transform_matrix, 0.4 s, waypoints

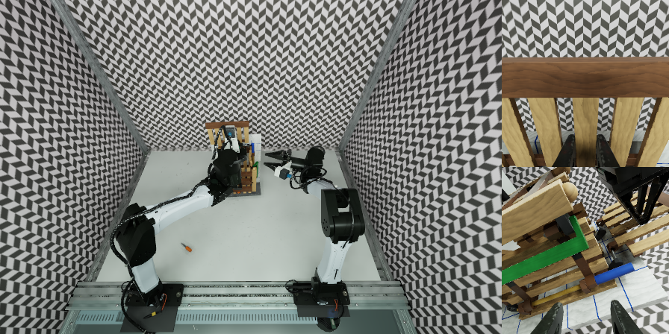R 439 -121 262, 22 98 5, 37 -13 92, 38. L 460 15 364, 100 6 4, 6 -100 0, 16. Camera -113 -59 887, 63 1 -77, 0 -100 -1
right matrix: -0.904 0.369 0.217 0.439 0.181 -0.128 0.975 -0.121 0.387 0.921 0.049 0.262; gripper: 0.038
left matrix: -0.035 0.056 0.998 0.460 -0.005 -0.998 0.055 0.015 0.999 -0.003 0.036 0.364; gripper: 0.016

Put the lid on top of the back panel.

right matrix: -0.903 0.371 0.217 0.439 0.181 -0.129 0.975 -0.121 0.389 0.920 0.049 0.262
left matrix: -0.034 0.061 0.998 0.460 -0.006 -0.998 0.061 0.008 0.999 -0.004 0.034 0.362; gripper: 0.000
